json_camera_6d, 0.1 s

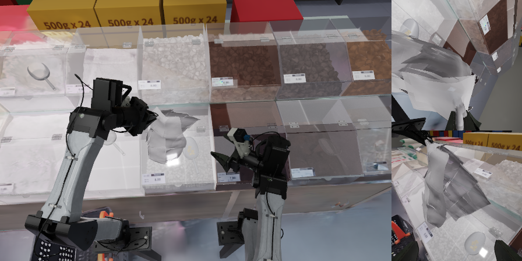R 82 48 756, -80 -37 47, 58 -68 45, 80. L -134 -47 735, 55 -8 83, 43 -82 -36, 8. Camera 1064, -1 -55 -84
{"right": {"position": [0.082, 0.048, 0.756], "rotation": [-0.150, -0.628, -0.764, 0.578, -0.682, 0.448], "gripper": 0.080}, "left": {"position": [-0.134, -0.047, 0.735], "rotation": [-0.712, -0.560, 0.424, 0.433, -0.825, -0.364], "gripper": 0.008}}

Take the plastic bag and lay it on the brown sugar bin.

{"right": {"position": [0.082, 0.048, 0.756], "rotation": [-0.149, -0.629, -0.763, 0.577, -0.682, 0.449], "gripper": 0.080}, "left": {"position": [-0.119, -0.046, 0.711], "rotation": [-0.660, -0.615, 0.432, 0.439, -0.782, -0.442], "gripper": 0.000}}
